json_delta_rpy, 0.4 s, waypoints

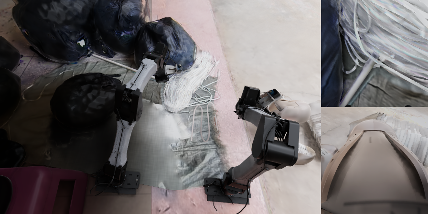R 340 -469 148, 14 -95 -28, -95 -21 23, 82. L 543 71 119, 40 -23 -89, -91 -19 -36, 50. Camera -110 49 844, 53 3 -85, 8 -100 1

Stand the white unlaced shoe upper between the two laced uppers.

{"right": {"position": {"x": 1.9, "y": -41.7, "z": -55.3}, "rotation": {"roll": 9.8, "pitch": -5.8, "yaw": -10.0}, "grip": 0.53}, "left": {"position": {"x": 21.5, "y": 35.8, "z": -36.6}, "rotation": {"roll": 11.9, "pitch": -3.0, "yaw": -18.6}, "grip": 0.44}}
